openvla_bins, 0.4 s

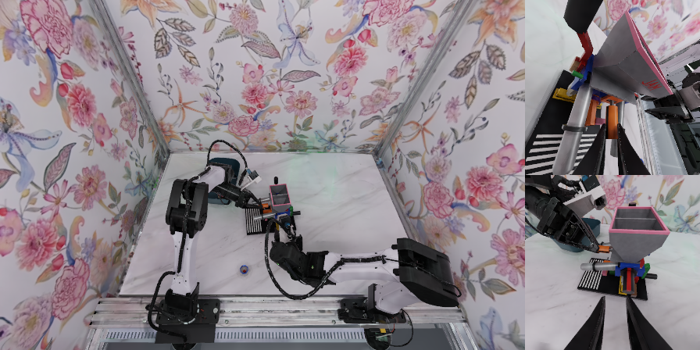R 63 198 805, -23 -43 87, 97 -19 16, 27. L -14 119 882, 89 45 11, 7 12 -99, 15. Camera 882, 1 -63 -77

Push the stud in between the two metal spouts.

128 128 128 128 128 128 74 128 128 128 129 128 128 0
